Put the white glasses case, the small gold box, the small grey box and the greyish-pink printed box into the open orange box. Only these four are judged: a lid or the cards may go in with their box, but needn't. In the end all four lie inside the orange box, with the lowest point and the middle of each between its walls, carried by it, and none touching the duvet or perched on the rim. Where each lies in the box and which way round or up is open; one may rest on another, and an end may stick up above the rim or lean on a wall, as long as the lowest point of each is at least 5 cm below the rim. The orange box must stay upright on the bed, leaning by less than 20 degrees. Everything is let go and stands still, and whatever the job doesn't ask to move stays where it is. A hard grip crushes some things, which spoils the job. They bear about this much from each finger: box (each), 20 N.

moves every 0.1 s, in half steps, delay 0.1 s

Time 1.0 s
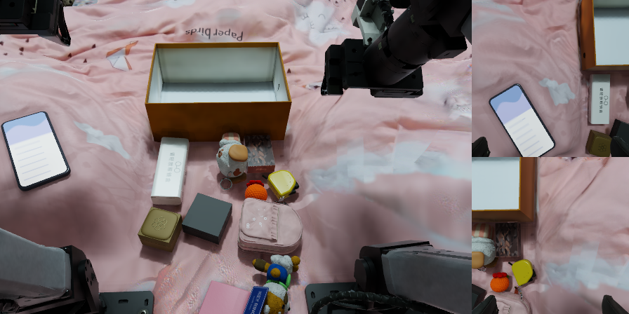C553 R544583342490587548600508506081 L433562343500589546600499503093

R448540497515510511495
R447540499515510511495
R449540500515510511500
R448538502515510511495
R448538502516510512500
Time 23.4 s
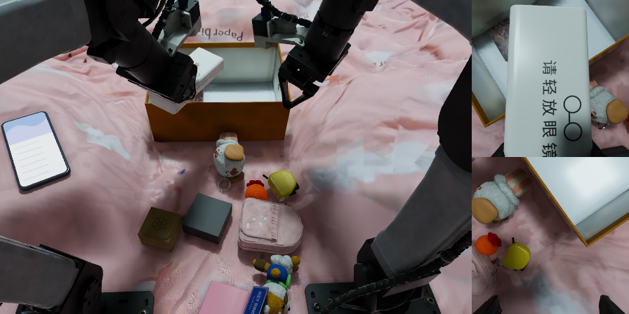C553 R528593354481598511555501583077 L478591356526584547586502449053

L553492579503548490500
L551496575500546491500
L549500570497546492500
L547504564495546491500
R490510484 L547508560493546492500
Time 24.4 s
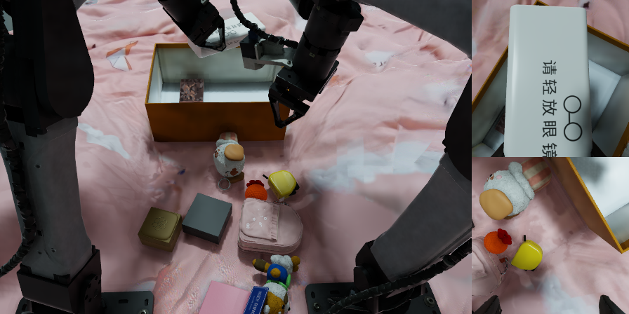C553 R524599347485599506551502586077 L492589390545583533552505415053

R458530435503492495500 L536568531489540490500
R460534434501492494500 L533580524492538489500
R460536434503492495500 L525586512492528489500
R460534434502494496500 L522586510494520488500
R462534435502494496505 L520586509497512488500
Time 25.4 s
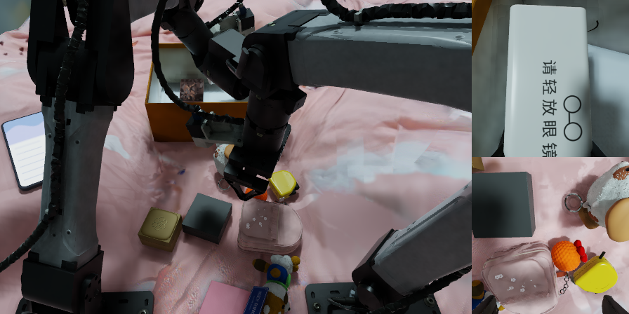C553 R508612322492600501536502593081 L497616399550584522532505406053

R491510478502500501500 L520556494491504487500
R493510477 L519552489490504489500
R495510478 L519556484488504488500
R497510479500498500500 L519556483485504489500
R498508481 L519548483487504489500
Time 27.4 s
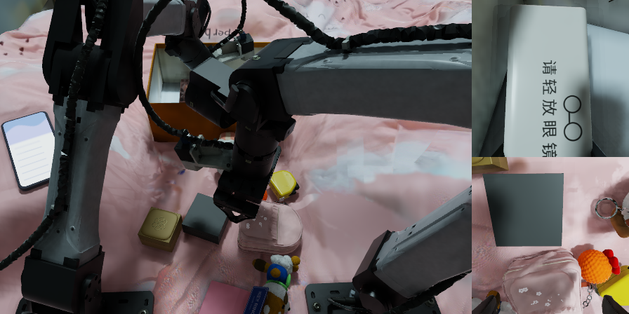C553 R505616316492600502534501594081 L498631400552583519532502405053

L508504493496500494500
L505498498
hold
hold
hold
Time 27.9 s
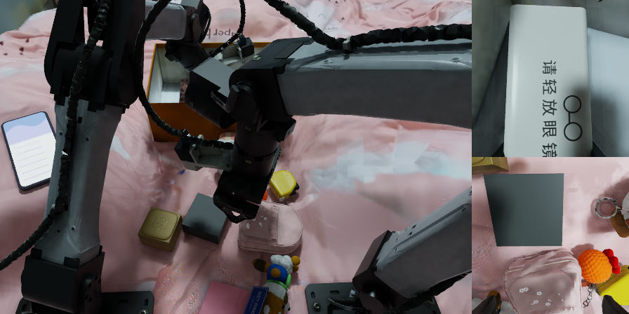C553 R505616315492600502535501594081 L500632398555582517531498405053

hold
hold
L500498500499500502520
L498496499499500502520
L498486499499500502512
L498476499
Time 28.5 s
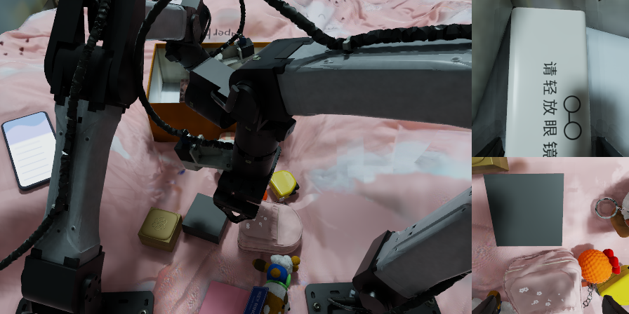C553 R505616315492600502535501594081 L500632398555582516531498405071

L498450499
L499424502
L499400502
L496386498501498503500
L496388494
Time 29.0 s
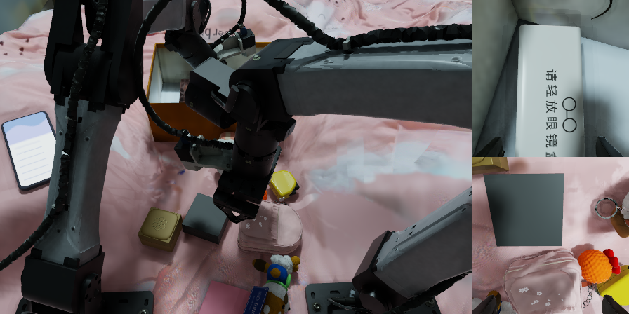C553 R505616315492600502535501594081 L500626399554582515531497405072

R486506502 L487382489502488505500
R471512504502500501500 L479382488501480507500
R462516506 L472384489503476508500
R454522509 L456386495506472510500
R448520511 L438394490506470512500
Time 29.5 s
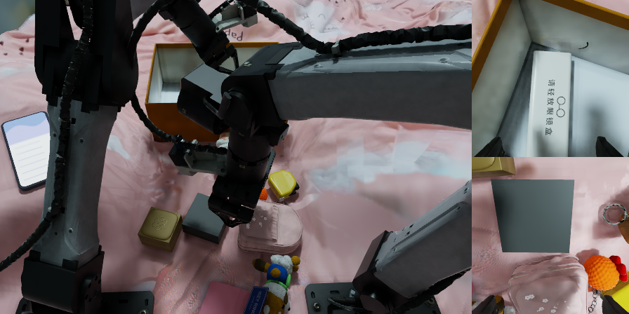C553 R502618314493600501533501594081 L499609398553583519538497408072

R445516513503504504500 L430406489505470513500
R445516513505504504500 L416414491505468513500
R449518513503504504500 L404418492505466513500
R454518513 L407424491505466513500
R460520514 L407426486505466513500
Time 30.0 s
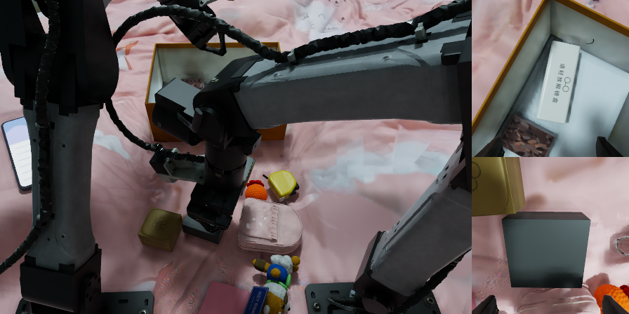C553 R495622314493600501533501594081 L489595396546585527552499415072

R465522512 L408428483502468514500
R470524512503502504500 L409434481502468514500
R477530511 L405432481502470514500
R484536510 L403426480504470515500
R490534506 L421430484505476513500
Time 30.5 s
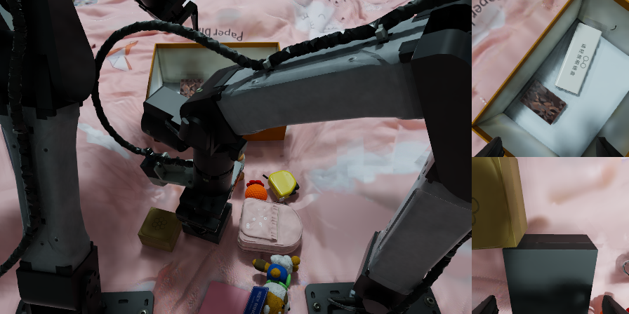C553 R490626315491600502533501594081 L475587395537587533566501425072

R496538505 L430434484506480512500
R496538503 L437438483505482509500
R496540503499500497495 L450452485505486509500
R499540502499500497495 L460460487505488509500
R499530502499500497495 L473472487505492509500
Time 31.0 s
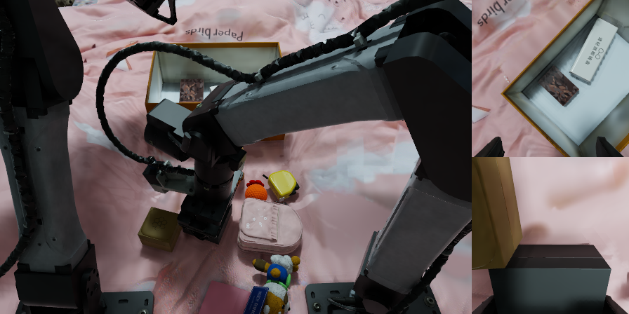C553 R490631315492600502534501594078 L466579394531587537573503431072

R502520501499500497495 L478472490505494507500
R499514502499500497495 L479470492505494507500
R499514502499500497495 L479470492505494507500
R500514500497500496495 L483472494506496505500
R502514501497500496495 L487478496505496504500
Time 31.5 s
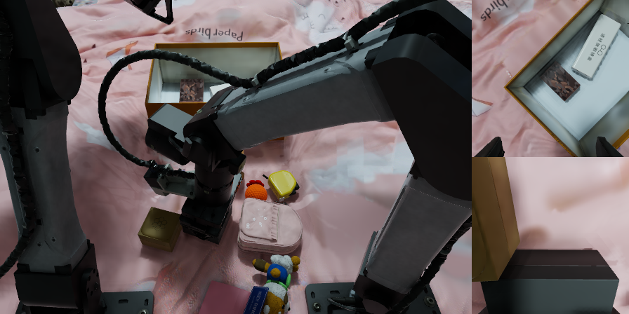C553 R490633315491600502534501594069 L464578393529588538574504433072

R502514501497500496495 L492488498
R502514501
R502512501498500495495 L499508502
R502512501500500496508 L501510503
R504502500 L501508503
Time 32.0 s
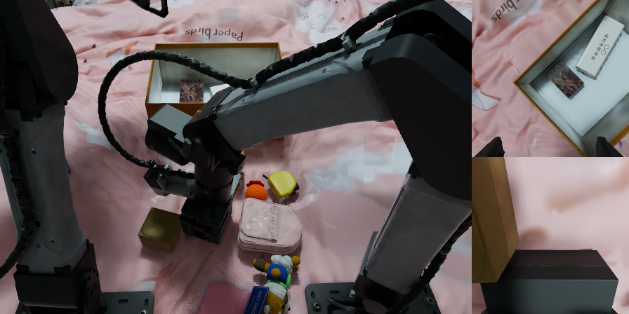C553 R490633315492600502534501594068 L463575392527588540575507434072

R507492499 L501508503
R511472496 L501508503
R513452495497500496500 L501508503
R513454495 L501508503
R508442497 L501508503
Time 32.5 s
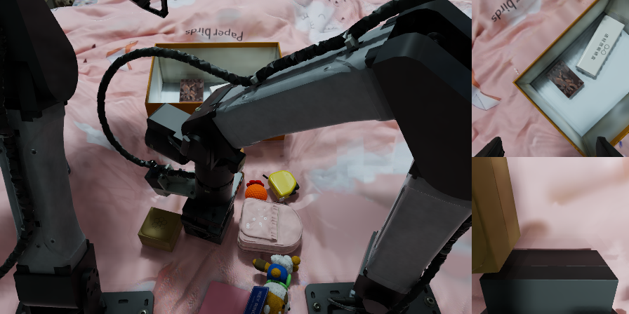C553 R492632314494600501534501594068 L463575392527588540575507434072

R504440502 L501508503
R503440504 L501508503
R503444504 L501508503
R503456504 L501508503
R503462504 L501506503
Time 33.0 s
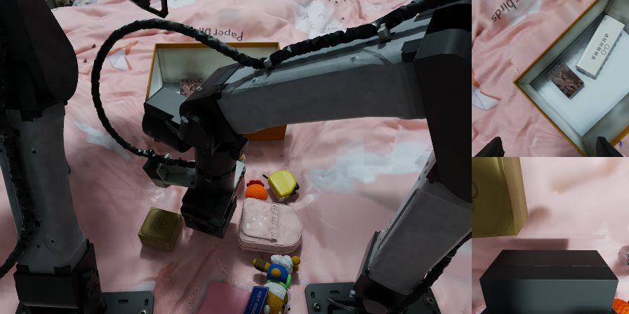C553 R492625314495600500534501594068 L463575392527588540575507434072

R499462506 L501504503
R497458507504500506500
R494456508505500507500
R494456508505500507500
R494460508504500506500
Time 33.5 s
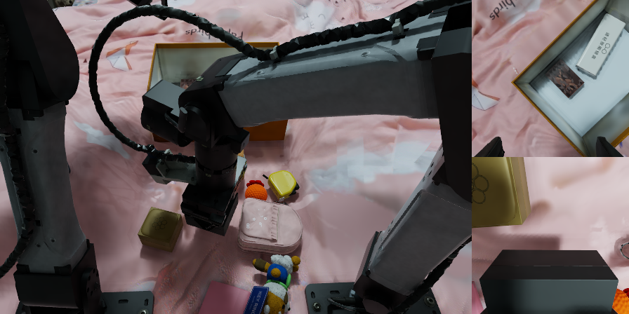C553 R493622314495600500534501594068 L463576392527588539575507434072

R494466508504500506500
R497472507502500505500
R497474505504500506500
R497476507504500506500
R496476509504500506500
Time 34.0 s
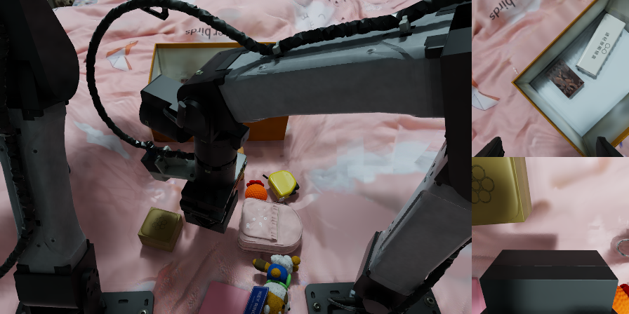C553 R493620314495600500534501594068 L463576392527588539575507434072

R496476509504500506500
R495478506504500506500
R496486505
R499494502
hold
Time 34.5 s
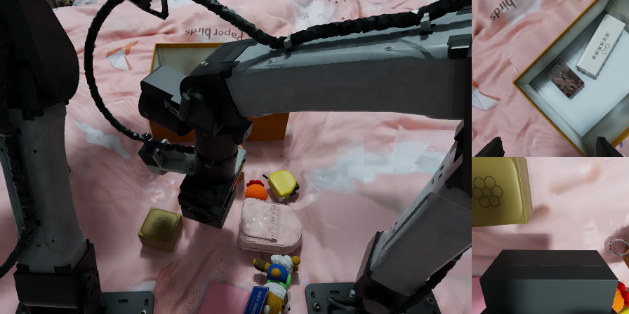C553 R492617314492600502533501594068 L463576392527588539575507434072

hold
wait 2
R505492522500510500500
R511482541499518497500
R517474561499528497500
R519474567497534496500
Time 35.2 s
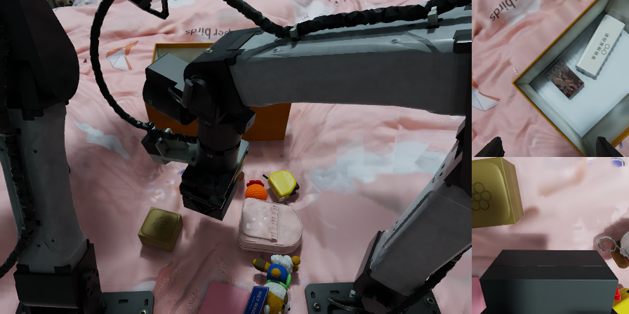C553 R492614319491600503538500592068 L463576392527588539575507434072

R524482565495538493500
R527484564493542492500
R526484566495544493500
R526482566494548495500
R524482565494550495500
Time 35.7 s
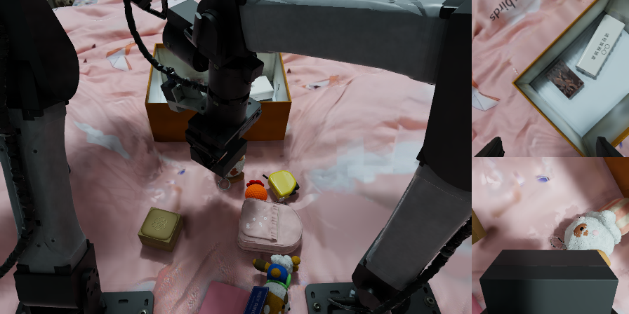C553 R496606334491599506559500581068 L463576392527588539575507434072

R524482565492550494500
R524486565492552494500
R525488563492552494500
R527494564492552494500 L501506485502496501500
R526496566492552494500 L502512468501492503500
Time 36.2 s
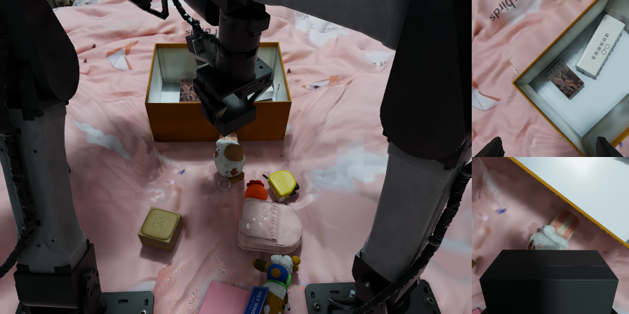C553 R499599350492599509581501559068 L463576393527588539575507434072

R527502568490552493500 L503520439498488504500
R526506570490552493500 L504506427501486507500
R528512571490552493500 L505498420503486508500
R529518569492550494500 L508502419502484510500
R526534570491550496500 L504514418497482510500
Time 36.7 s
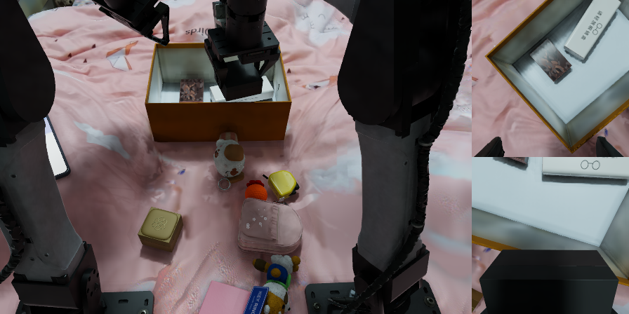C553 R503595367495599510595502532068 L463583380524591535578503438072

R522548570493548497500 L502522417493482510500
R513572562496540498500 L499524418493480510500
R506588552500534500500 L499524415493480510500
R501600534500520500500 L498524412492480512500
R496608527503512499500 L498524412492478512500
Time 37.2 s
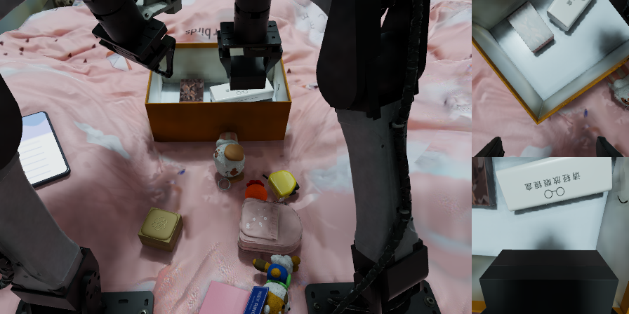C553 R507603378497600509600502510068 L465589363518594530583502445072

R496608518501508498500 L497524414490478511500
R497604516503506499500 L496528412489478510500
R496590513503506499500 L494530411489478510500
R498582508 L494532406489478510500
R499570506501504498500 L493534404487478509500
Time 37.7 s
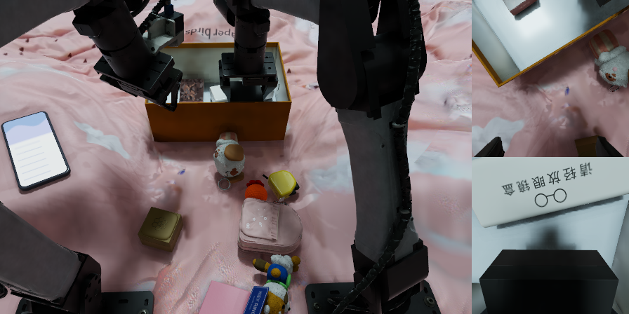C553 R507619379498600508600501508068 L468594348513596525588500453072

R501564503499504497500 L493534404486476511500
R501554503 L491534403486476511500
R503554499495504497500 L489536402486478511500
R504554497493504497500 L487536403486478511500
R504554495494504495500 L486538405486478511500
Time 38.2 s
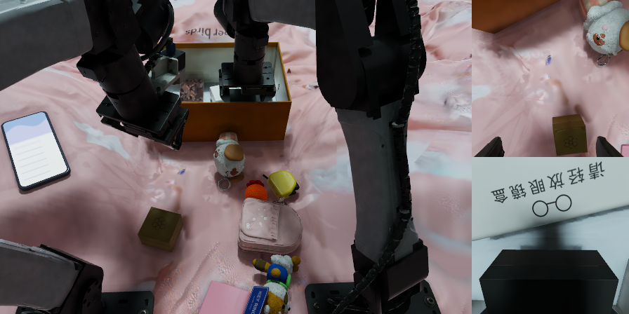C553 R507624379497599510600502507068 L470601330509598517593498463072

R506554492494504495500 L488540410486478511500
R507552490493504497500 L486540413489480510500
R507548490494504495500 L484528437491482509500
R506542492494504495500 L481526447493486510500
R506538492494504495500 L482526454495488511500
